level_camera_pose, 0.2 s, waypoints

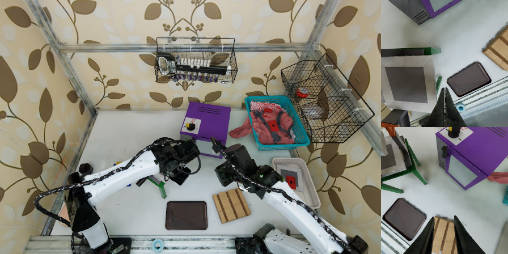R 108 714 367, -34 77 54, 84 -2 55, 32. L -60 730 351, 4 97 25, 79 12 -60, 0. Camera 907, -1 78 63, 100 1 0
R527679342466577554584498555032 L485682338504597525579512440000

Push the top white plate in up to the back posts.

R528678341466578553584500554033 L485684338503596527580514441000
